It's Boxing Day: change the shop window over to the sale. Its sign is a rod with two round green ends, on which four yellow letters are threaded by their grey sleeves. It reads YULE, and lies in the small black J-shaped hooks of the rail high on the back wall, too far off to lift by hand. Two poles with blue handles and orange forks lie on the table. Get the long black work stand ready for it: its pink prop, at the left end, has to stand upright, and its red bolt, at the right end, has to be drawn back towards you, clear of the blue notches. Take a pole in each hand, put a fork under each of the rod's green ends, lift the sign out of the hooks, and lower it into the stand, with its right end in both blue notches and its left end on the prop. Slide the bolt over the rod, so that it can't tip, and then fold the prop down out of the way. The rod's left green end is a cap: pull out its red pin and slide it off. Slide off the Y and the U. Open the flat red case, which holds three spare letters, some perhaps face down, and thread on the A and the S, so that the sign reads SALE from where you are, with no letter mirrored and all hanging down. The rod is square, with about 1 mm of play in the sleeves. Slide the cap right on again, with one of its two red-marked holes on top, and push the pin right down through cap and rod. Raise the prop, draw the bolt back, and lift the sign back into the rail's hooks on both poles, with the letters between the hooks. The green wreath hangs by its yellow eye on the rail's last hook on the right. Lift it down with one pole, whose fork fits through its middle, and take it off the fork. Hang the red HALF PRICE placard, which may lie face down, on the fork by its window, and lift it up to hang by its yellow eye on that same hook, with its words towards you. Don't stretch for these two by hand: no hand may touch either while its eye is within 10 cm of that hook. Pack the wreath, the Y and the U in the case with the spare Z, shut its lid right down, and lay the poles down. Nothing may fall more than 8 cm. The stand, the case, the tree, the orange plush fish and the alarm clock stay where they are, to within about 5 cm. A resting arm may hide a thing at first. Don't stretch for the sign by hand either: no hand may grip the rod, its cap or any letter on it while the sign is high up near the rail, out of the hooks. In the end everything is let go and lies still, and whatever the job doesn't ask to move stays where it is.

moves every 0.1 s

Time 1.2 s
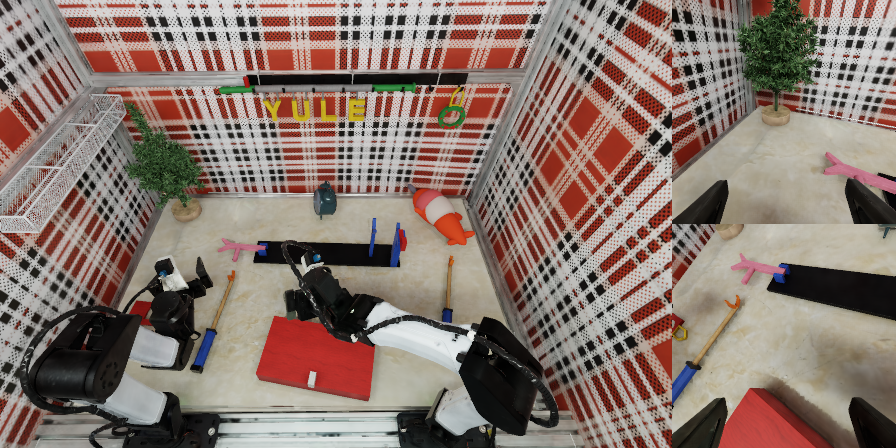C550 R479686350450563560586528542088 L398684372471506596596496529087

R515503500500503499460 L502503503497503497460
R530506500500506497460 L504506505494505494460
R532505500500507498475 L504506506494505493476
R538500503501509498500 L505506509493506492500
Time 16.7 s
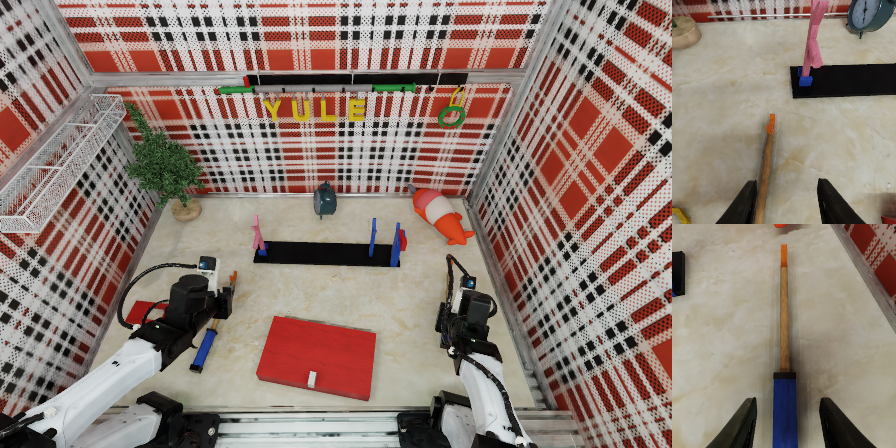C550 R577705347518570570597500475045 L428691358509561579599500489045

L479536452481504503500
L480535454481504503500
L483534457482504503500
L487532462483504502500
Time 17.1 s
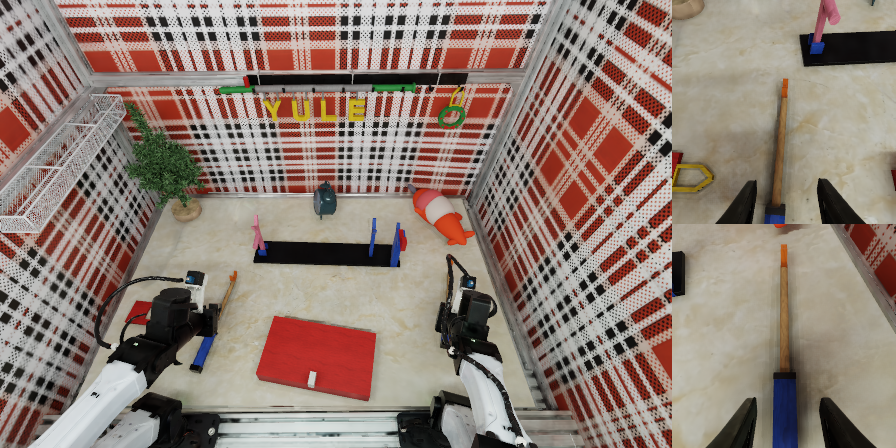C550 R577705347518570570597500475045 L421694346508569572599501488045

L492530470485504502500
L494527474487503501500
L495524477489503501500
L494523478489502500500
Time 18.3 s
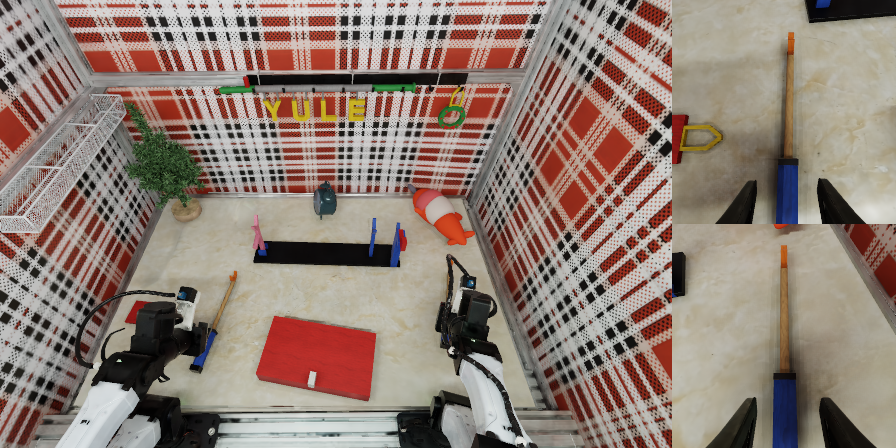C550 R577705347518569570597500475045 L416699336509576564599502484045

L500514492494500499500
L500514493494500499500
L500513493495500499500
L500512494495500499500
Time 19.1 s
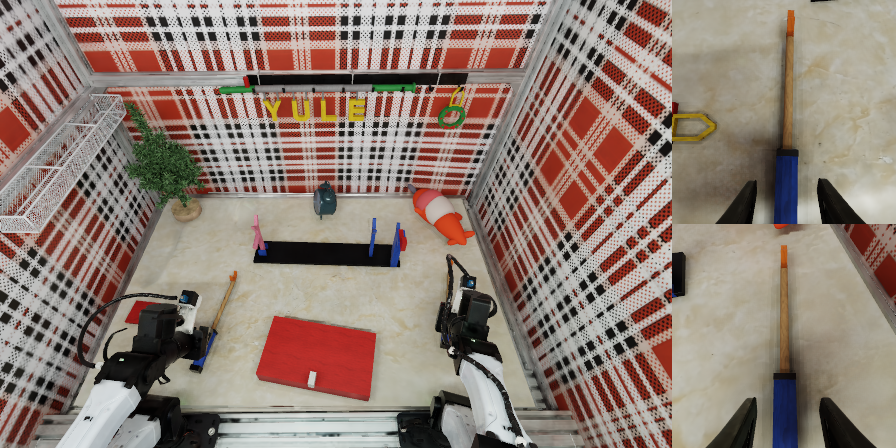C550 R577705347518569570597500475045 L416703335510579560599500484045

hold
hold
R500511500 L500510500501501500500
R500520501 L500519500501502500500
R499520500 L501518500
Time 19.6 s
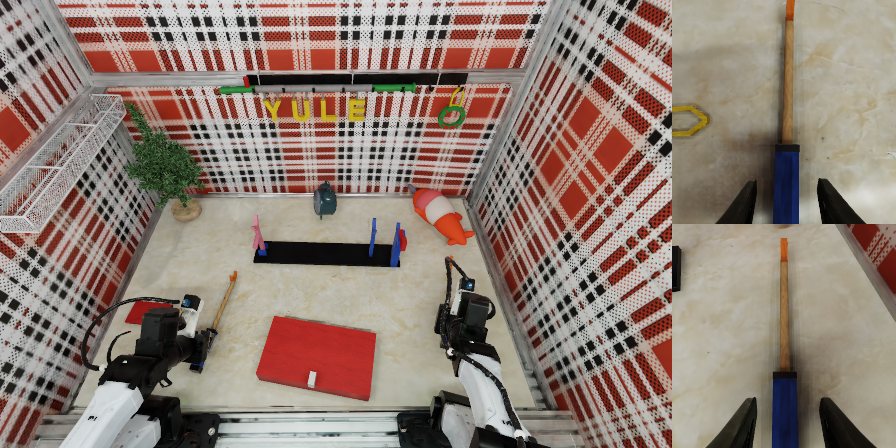C550 R577709347518571569597500475045 L416708333510581558599500483045

R500516502 L501512504503502499500
R501510504 L501507508505502499500
R502509505503500499500 L501509508504502499500
R501509504 L501507506503502500500
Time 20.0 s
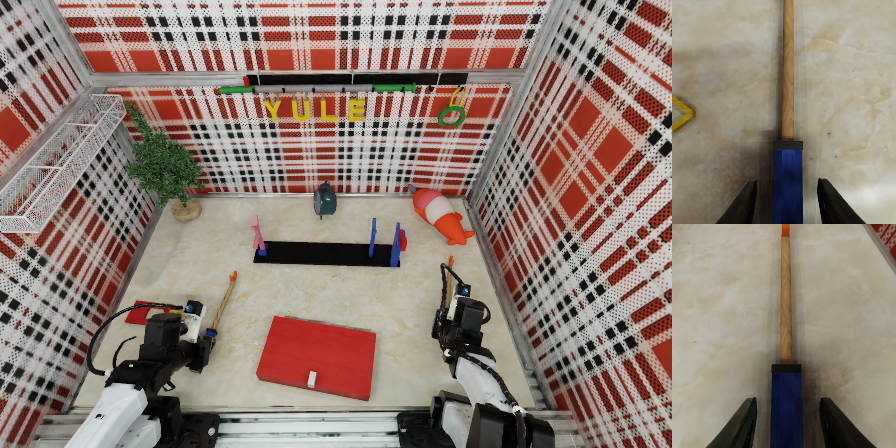C550 R577714347517571568597500475045 L416714332511581557598499482045

R501506504 L502504507504502500500
R501505503 L501502508505501500500
R501506502 L501503507504500500500
R501508502 L501504506503500500500
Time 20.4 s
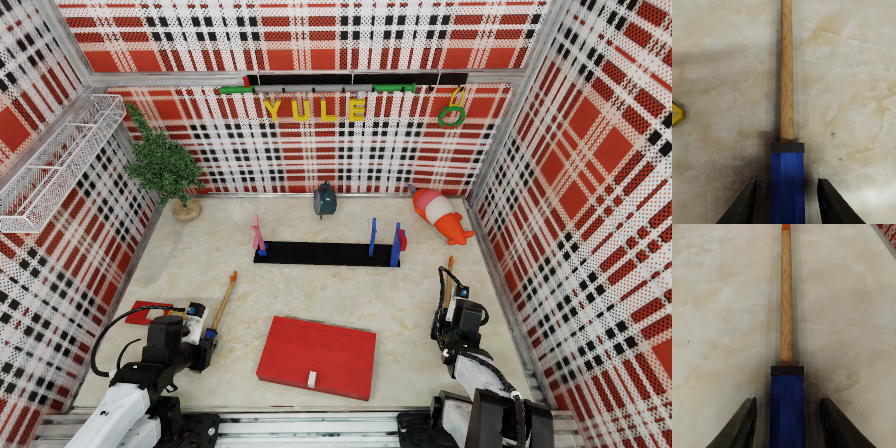C550 R577717347517571568597500476045 L416716333511581558598500481045

R501508501 L501504506503500499500
R501504502 L501501506503500499500
R501500502 L501498506503500500500
R501498502 L501495506504500500500
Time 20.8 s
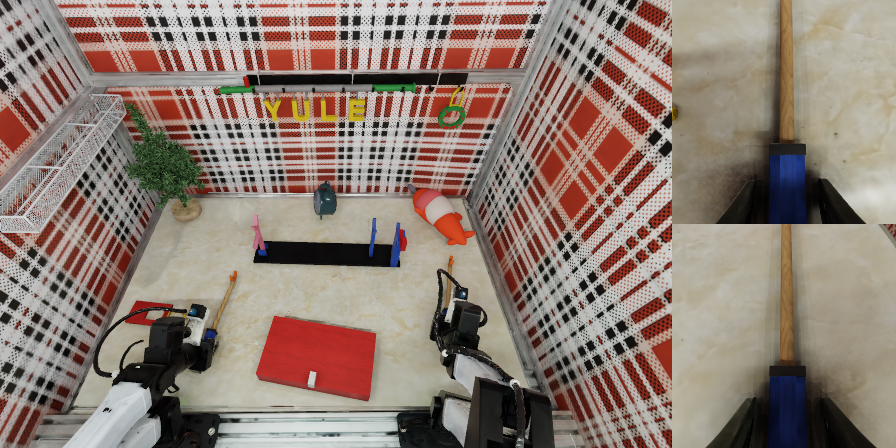C550 R577718347517570569597500476045 L416718333512581558598500481045

L500495506503500500500
L500496505
L500496504
L500497504
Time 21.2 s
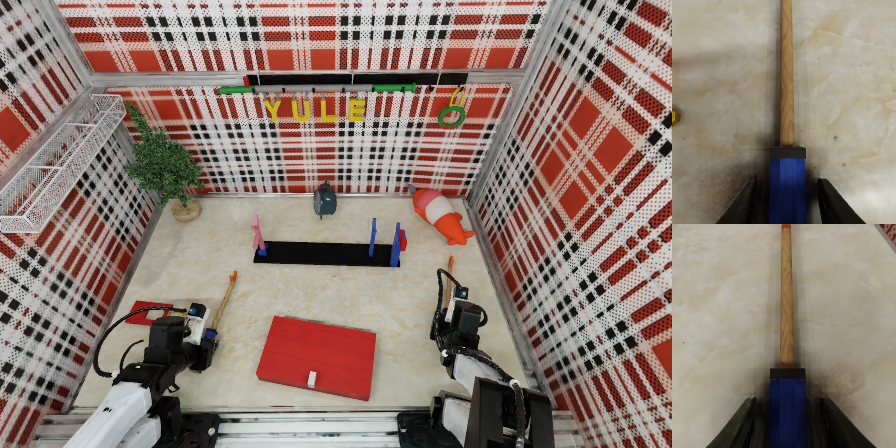C550 R577718348517570569597500476045 L416718334512580559598500481045

L500497503
L500498502
hold
R500501500500500500460 L500499501501500500460
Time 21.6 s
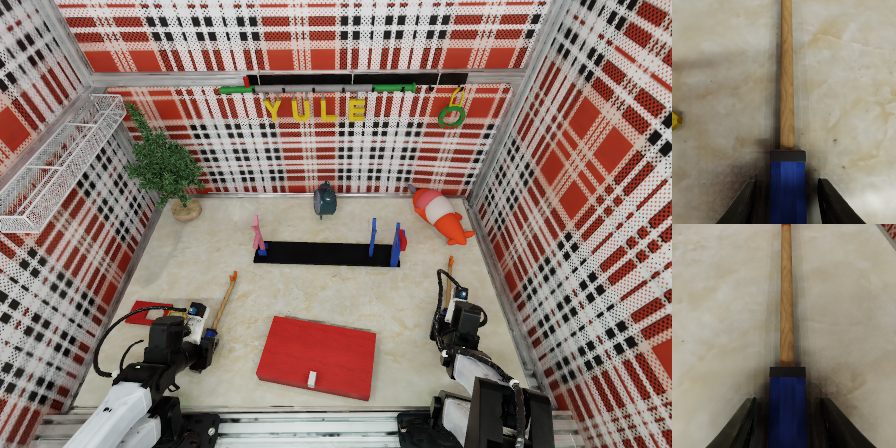C550 R577718347517570569597500476035 L416717334512580559598500481035

R500500500500500500460 L500499501501500500460
R501500500500500500475 L500499500500500500476
R501500500500500500477 L500499500500500500478
R500500500500500500477 L500500500500500500478
R500500500500500500477 L500500500500500500478
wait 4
R500484500 L501483500
R500468500 L502467500
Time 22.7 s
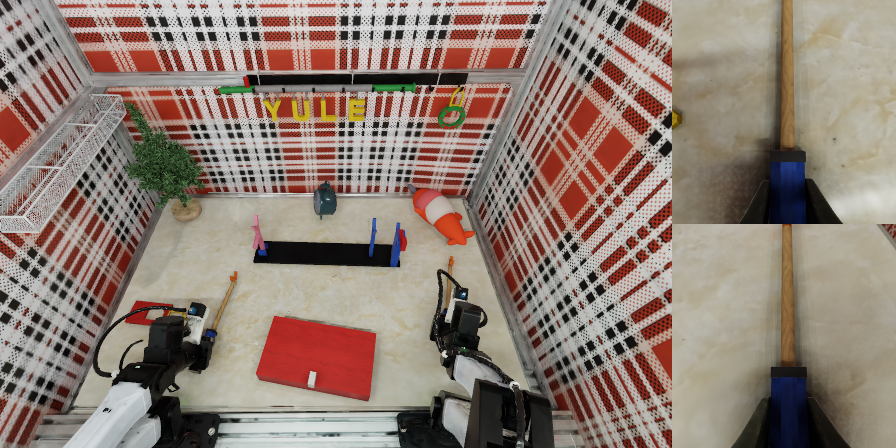C550 R577718347517570569597500476024 L416717334512580559598500481023

R499449510502499500490 L505452513503500500490
R498438521505498499490 L508446525505499499490
R494440528504496500490 L511453536506498499490
R491445530504495500490 L511460543506496498490
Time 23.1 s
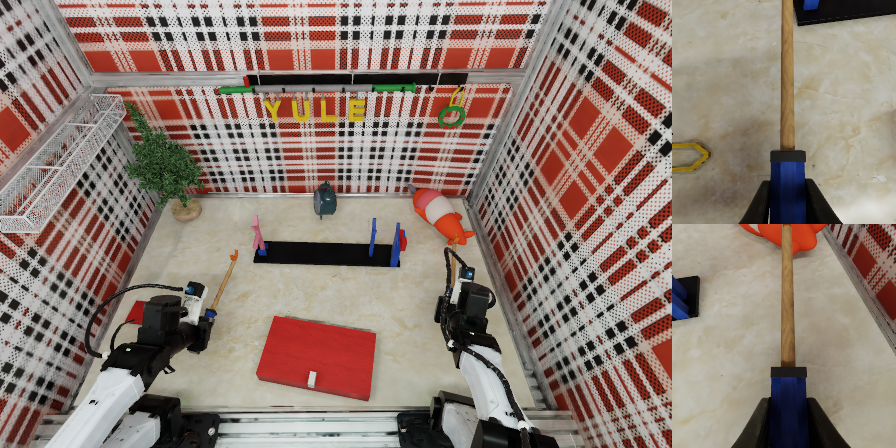C550 R576699354517564575598500478024 L419700342513576563598501478023

R491445534505495500490 L512459550509494498490
R491442537507495500490 L512452557513494497490
R491440540508495500490 L513446560516494497490
R491438542510495500490 L513443561518493497490
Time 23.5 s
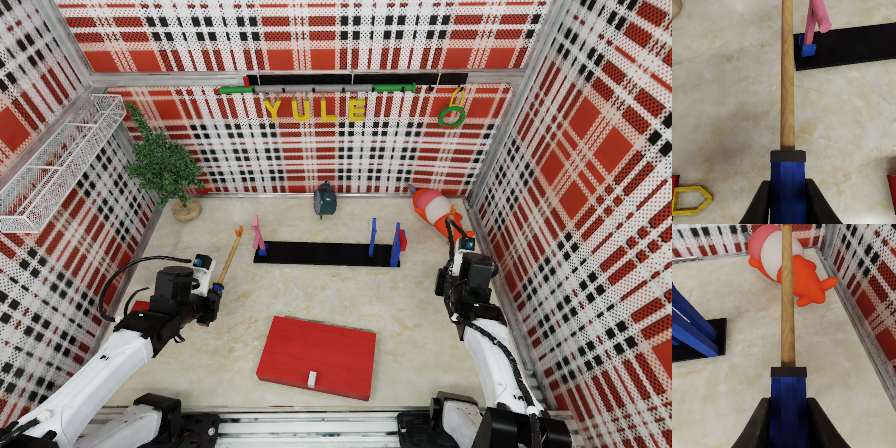C550 R574683366513559579599500483024 L424690357512573567598501481023

R490440545511494500490 L514444561517494497490
R489441547512493500490 L514446560517494496490
R487444552513492499490 L513446560516494496490
R485444556515491499490 L513445559516494496490
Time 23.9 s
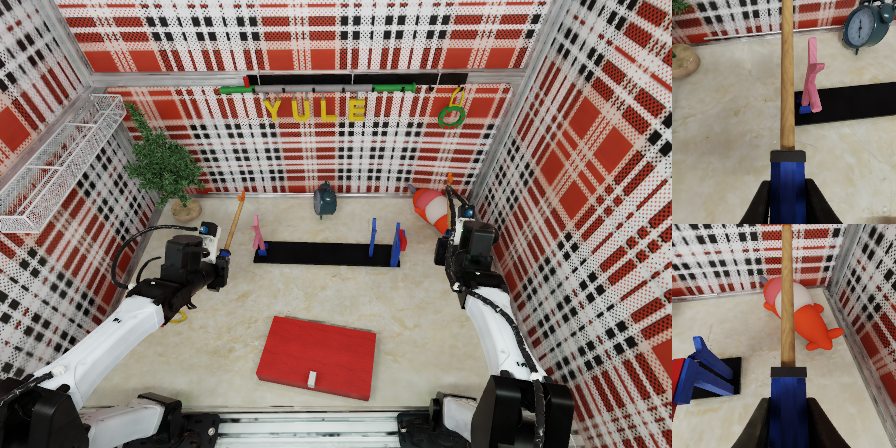C550 R573669381510553584599501488024 L428677374511564576599502484024

R481445559518490499490 L514445559516494496490
R479443560520489498490 L514445558516494497490
R470449550519491498490 L513450552515494497490
R462454539518492498490 L511454546514495497490
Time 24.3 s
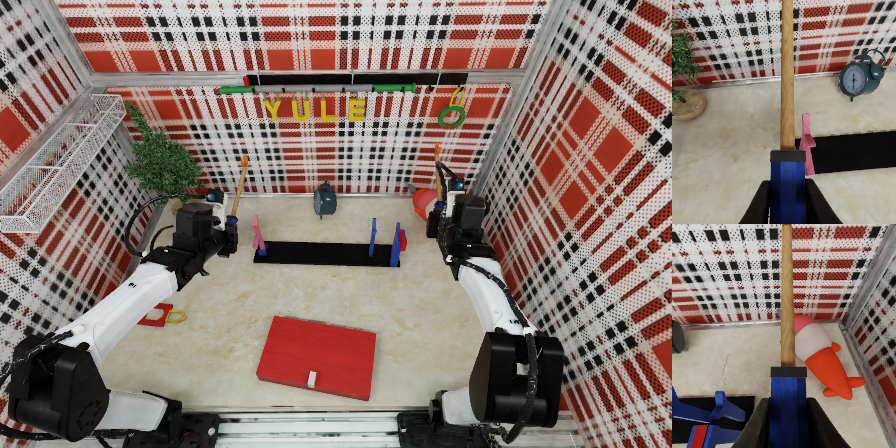C550 R566661397502544590600501497024 L433664390509554583599503487024

R459460529516493499490 L509459540512495497490
R459466520514496499490 L506463540511496497490
R461471515512499500490 L504466542509496497490
R460475510511501501490 L502470541508496497490
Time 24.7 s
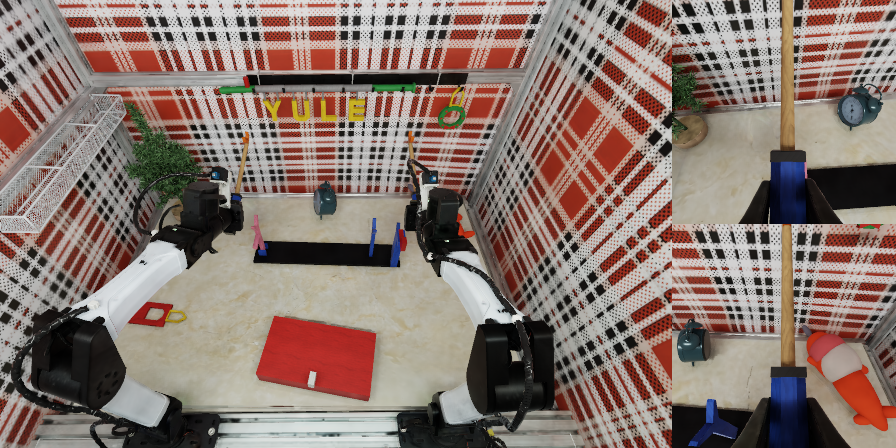C550 R551658402496538592600498505024 L436655402508548587599502489024

R463475516510502502490 L500473543507496498490
R467475524510503502490 L498478544505497498490
R476474525509503502490 L495483538503497498490
R488470530509504502490 L493487533502497499490
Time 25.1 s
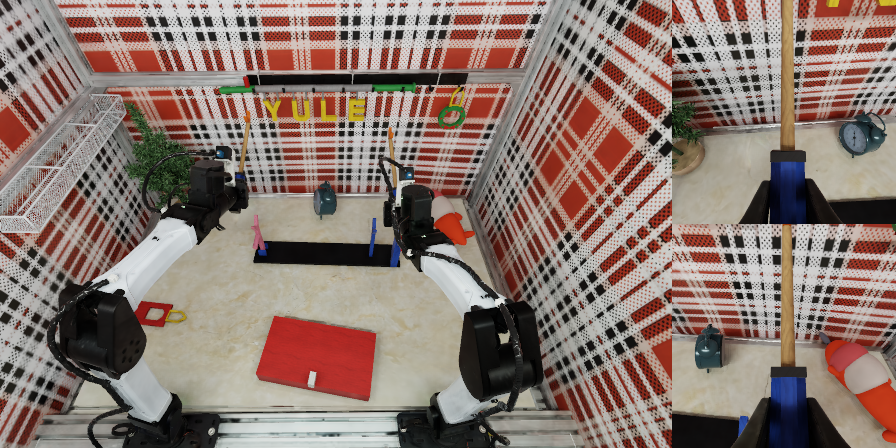C550 R541659406495536593600497506024 L437650414507544589600502491024

R499467532509504503490 L495491525
R503467533508504503490 L497491523
R503472528507502502490 L498492520
R504477522505502502490 L497494514
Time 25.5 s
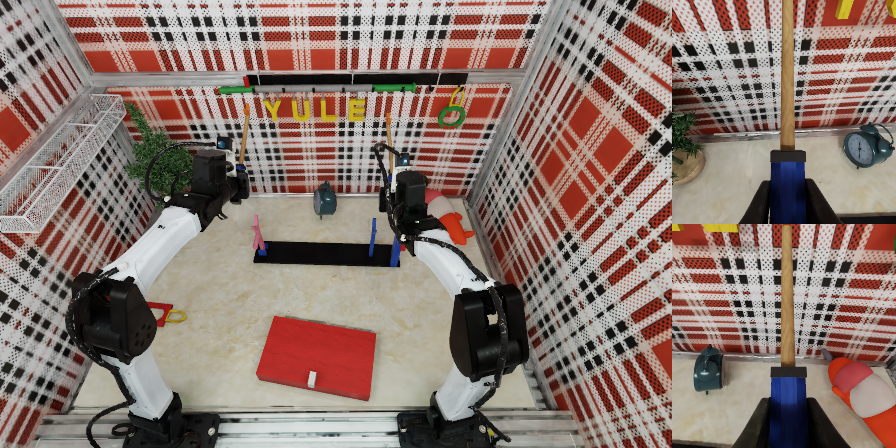C550 R539654416496532595600498505024 L436648421506544589600502493024

R505480519504502502490 L497495508
R504482516503501502490 L497495505
R503483514503501501490 L497495505
R503484512503501501490 L497494505
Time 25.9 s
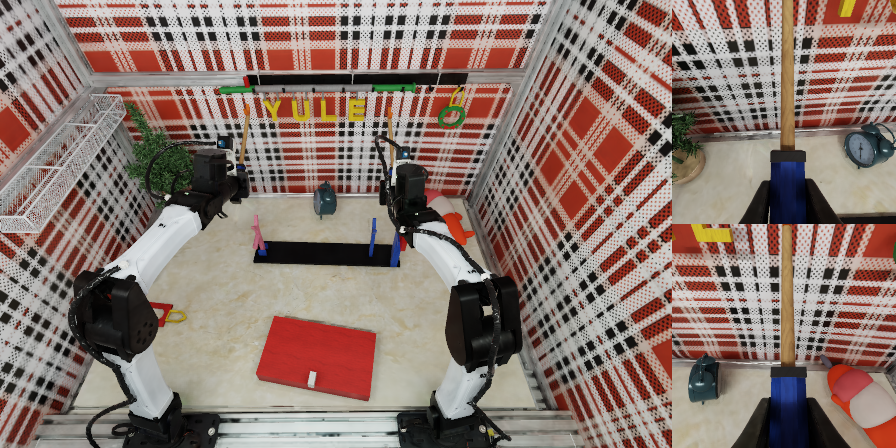C550 R539653420497532595600498504024 L436649421506545589600502493024

R503484512503501501490 L497493506
R503484513503501502490 L498494505
R503484511503501502490 L499496504
R503485508503500501490 L500499502
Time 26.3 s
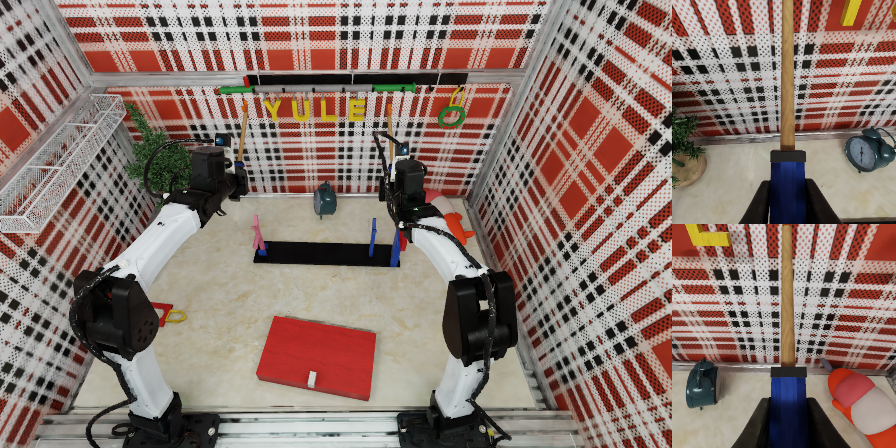C550 R539652423497532595600498504024 L435647423506544590600501493024

R503486505503500501490
R503485505503500501490
R503485505503500502490 L501498501
R502485505504500502490 L500497501
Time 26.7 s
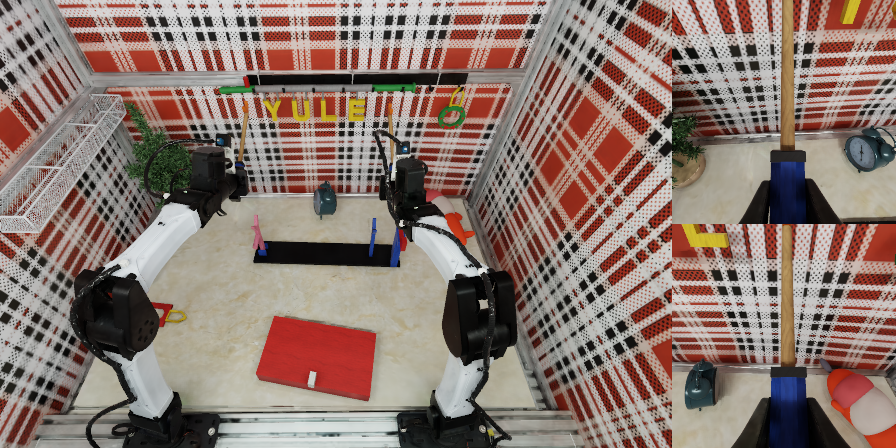C550 R540651423498531595600498503024 L435648423506544590600501493024

R502487503503500501490 L500498500
R500492502
R499494501
R499497501
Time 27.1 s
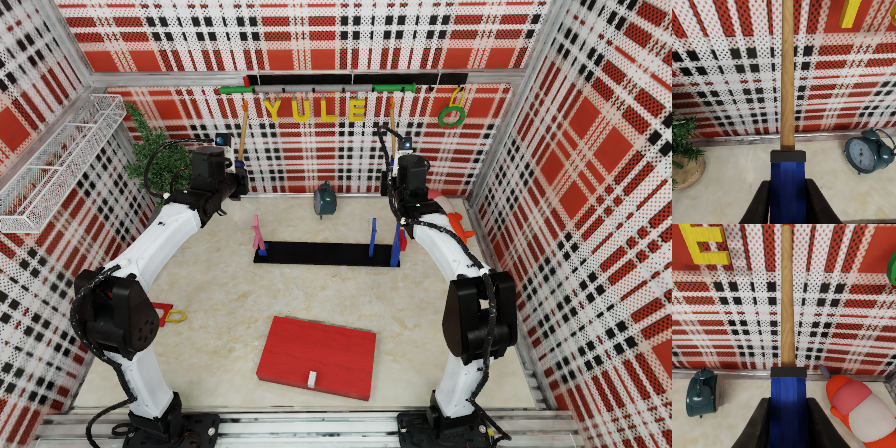C550 R540648424498529596600498503024 L435647423506543590600501493024

hold
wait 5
R498491499 L500491500
R495482499 L499481501
R495476498499500501490 L499474501
